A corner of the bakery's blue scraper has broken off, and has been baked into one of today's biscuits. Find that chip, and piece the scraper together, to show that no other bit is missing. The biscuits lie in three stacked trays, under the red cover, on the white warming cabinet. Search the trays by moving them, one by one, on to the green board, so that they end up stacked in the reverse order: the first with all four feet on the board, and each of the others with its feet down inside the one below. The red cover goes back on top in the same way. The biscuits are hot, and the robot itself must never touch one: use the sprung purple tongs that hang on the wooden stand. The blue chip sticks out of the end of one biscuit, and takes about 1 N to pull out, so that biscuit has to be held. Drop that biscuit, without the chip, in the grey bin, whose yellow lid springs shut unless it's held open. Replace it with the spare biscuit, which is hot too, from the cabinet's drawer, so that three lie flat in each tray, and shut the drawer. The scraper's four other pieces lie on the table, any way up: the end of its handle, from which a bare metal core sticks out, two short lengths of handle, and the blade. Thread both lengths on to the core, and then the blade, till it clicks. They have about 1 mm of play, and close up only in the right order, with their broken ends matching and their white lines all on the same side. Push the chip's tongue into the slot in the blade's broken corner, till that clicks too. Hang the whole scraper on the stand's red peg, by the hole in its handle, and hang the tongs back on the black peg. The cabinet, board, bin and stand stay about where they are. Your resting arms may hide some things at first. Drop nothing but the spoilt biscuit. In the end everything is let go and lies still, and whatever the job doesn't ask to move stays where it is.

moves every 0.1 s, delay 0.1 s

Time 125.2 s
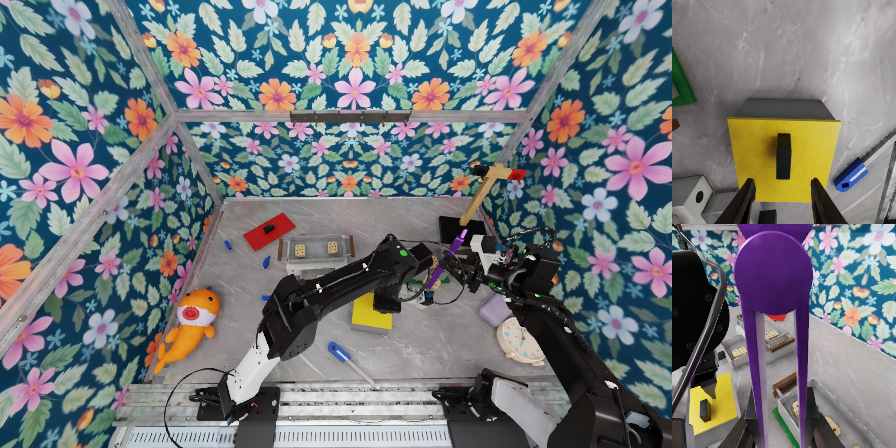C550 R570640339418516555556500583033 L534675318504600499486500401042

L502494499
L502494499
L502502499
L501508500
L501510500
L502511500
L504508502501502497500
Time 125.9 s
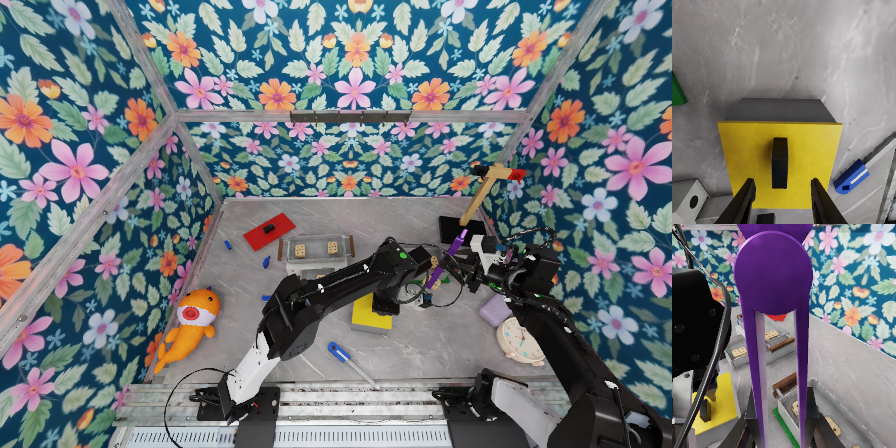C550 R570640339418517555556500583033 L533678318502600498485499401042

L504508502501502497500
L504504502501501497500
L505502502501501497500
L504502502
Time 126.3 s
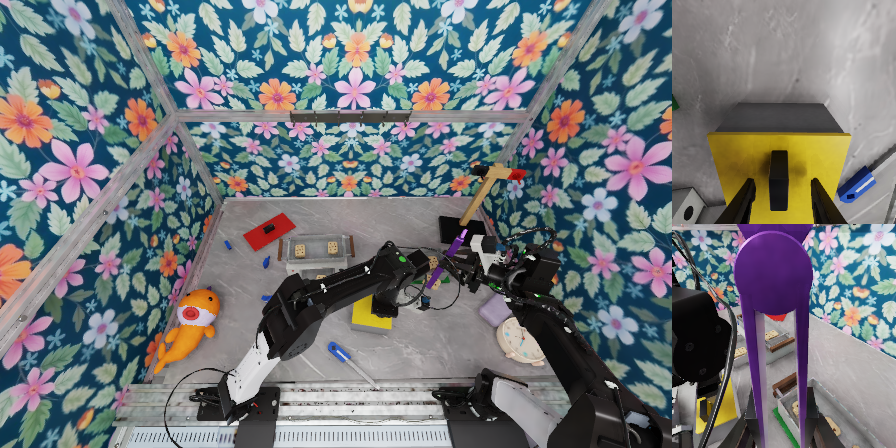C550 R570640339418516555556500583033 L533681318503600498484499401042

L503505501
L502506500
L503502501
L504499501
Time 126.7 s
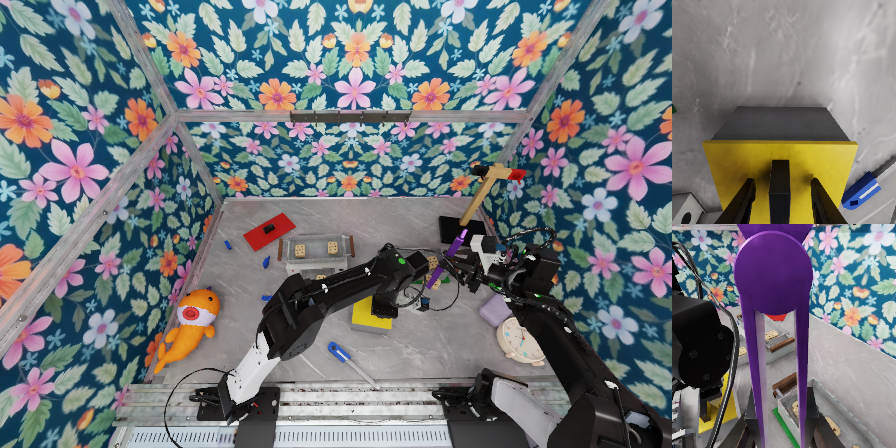C550 R570640339418516555556500583033 L533683318503600499484499401042

L503498501
L503498500
L502498500
L502498500
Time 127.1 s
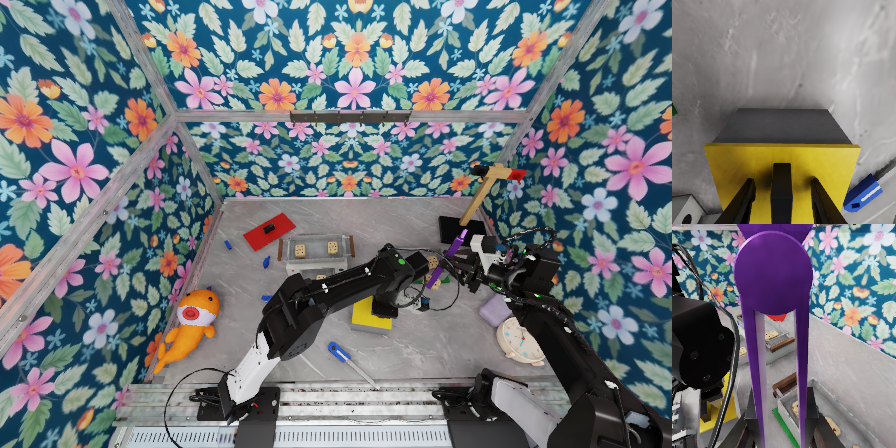C550 R570640339418516555556500583033 L534684318504600499484500401042

L502498500
L502498500
L502498500
L502498500
L502498500
L501498500
L501498499
L501498499
L501498499
L501498499
L500498499
L501498499
L500498499
L500498499
L500498499
L500498499
L500498499
L500498499
L501498499
L501498499
L501498499
L501498499
L500498499
L501498499500500499467
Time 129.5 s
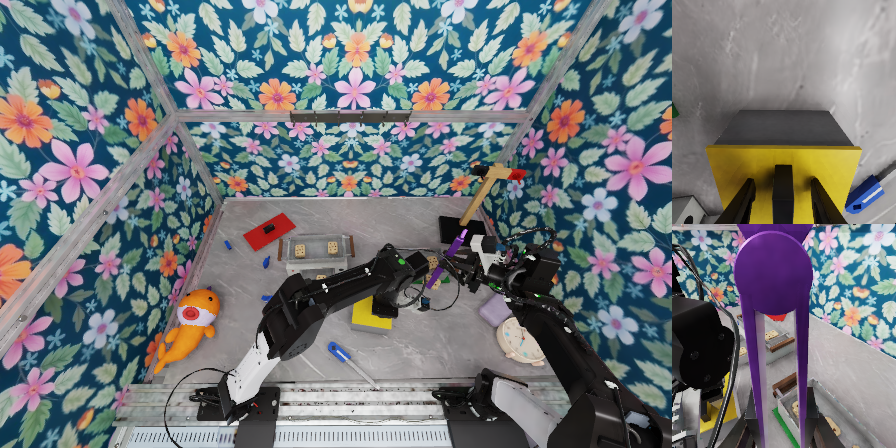C550 R570640339418516555556500583033 L534684318504600499484500401042

L501498499500500499467
L500498499500500499482
L500498500
L500498500
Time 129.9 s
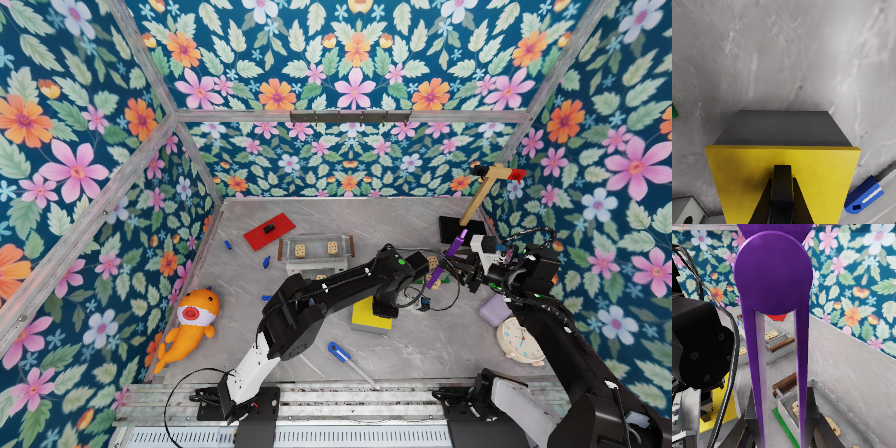C550 R570640339418516555556500583033 L534684318504600499484500401012

L500498499
L505493500499501493505
L509489501498502486500
L512485501497502480500
L515481500496502475500
L514478500496502473500
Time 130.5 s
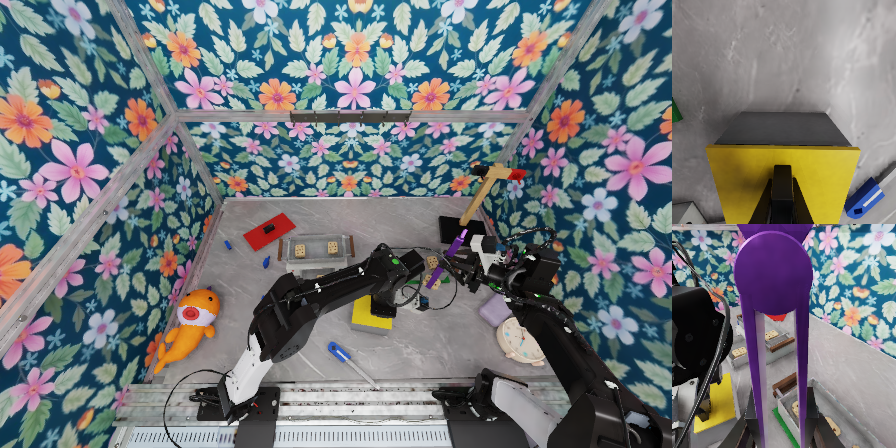C550 R570640339418516555556500583033 L534682318513599498482500402012

L513477500496503471500
L511475499496503471500
L510474499496503470500
R494500496 L508474499495504470500
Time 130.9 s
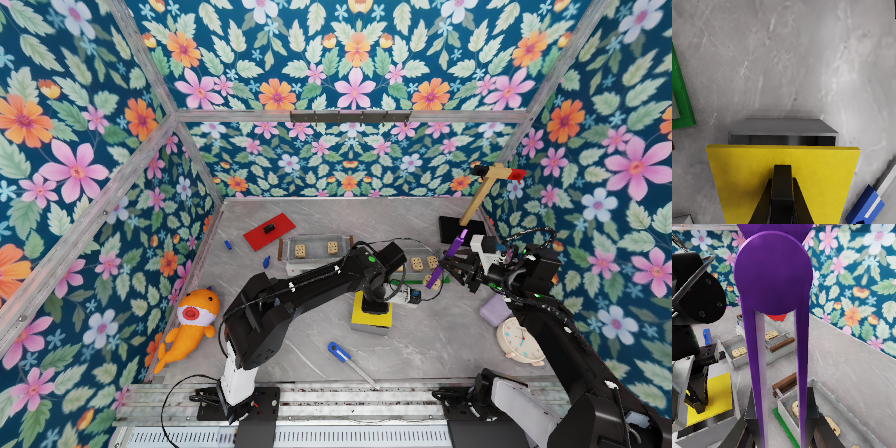C550 R570640339418516555556500583033 L533677318535594494482500402012

R488500492500498500500 L507474499495504470500
R484500489 L505473499496504470500
R482497488501498499500 L503473499496504470500
R483497488501499499500 L501473499497504470500
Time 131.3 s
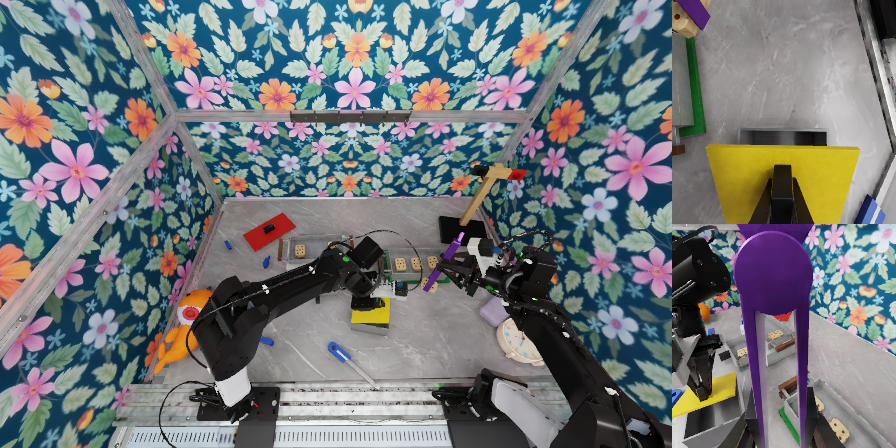C550 R567641336417516553554501584033 L530673318556582490482500402012

R484497489500499499500 L501472499497505470500
R484499490 L499472500498505470500
R484500490499500500500 L498472500498506470500
R484501490499500500500 L496471500499506470500
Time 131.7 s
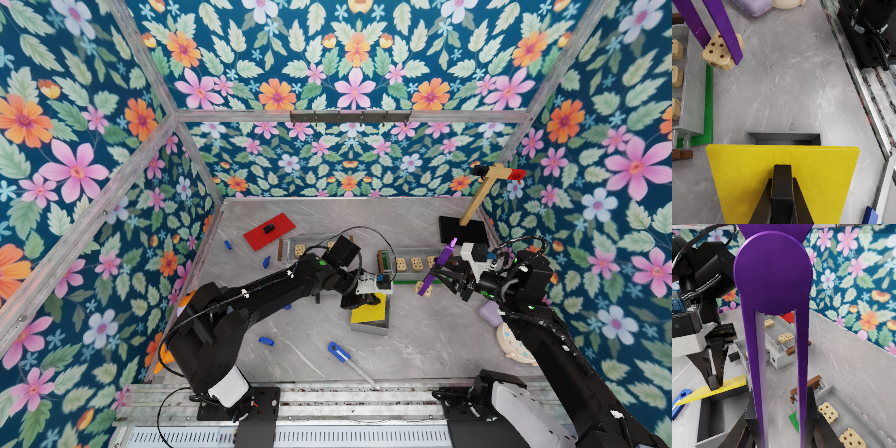C550 R561640332415516550551500586033 L527669319574566487483500401012

R483499490 L495471501499505470500
R480498491500500500500 L492472502499505470500
R476498491501499500500 L490473502500504471500
R473498492 L483484503498502474500
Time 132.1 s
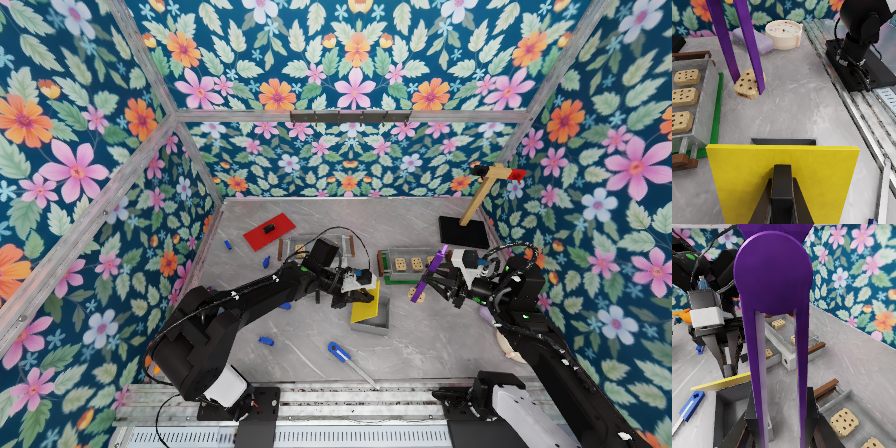C550 R555641328413517547548501588033 L523666319588545484482500402012

R472498493501501500500 L476494505496499477500
R471497494501501500500 L481496504497499484500
R472496496 L489497503498499491500
R472496497502503501500 L497498503499499496500
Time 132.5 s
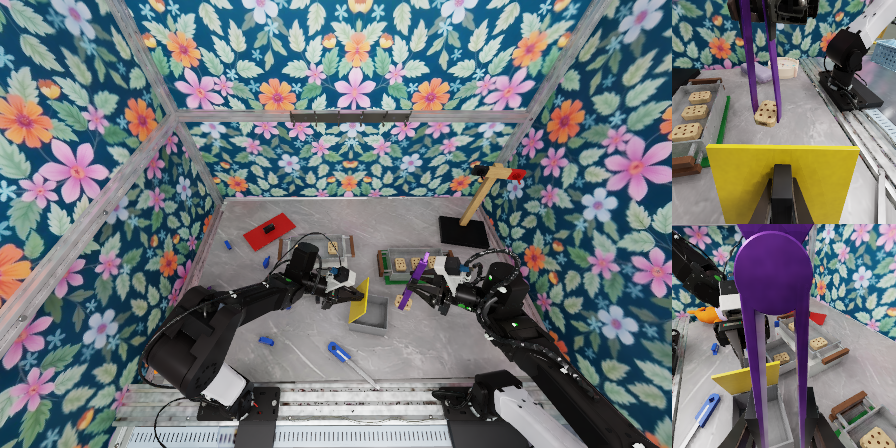C550 R544642323411518541542502591033 L517664320595525483483500402012

R472496497502503501500 L499499503
R474495499503504501500 L499499503
R474495500503504501500 L499499503
R479498503503504502500 L499499503
